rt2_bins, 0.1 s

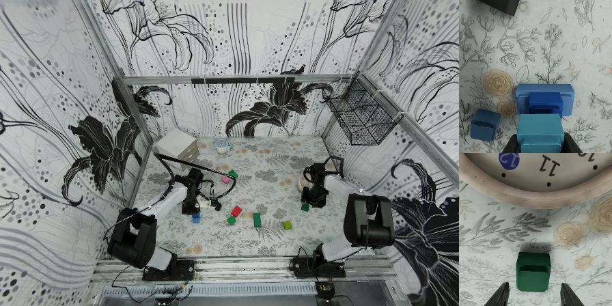R 259 -328 47, 1 0 -100, -38 -92 -1, 47. L 230 221 73, 2 -1 -100, -100 -1 -2, 31. Camera -119 54 906, 64 0 -77, -2 -100 -1

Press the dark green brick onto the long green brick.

0 128 129 124 128 128 128 122 128 128 128 129 128 128 255
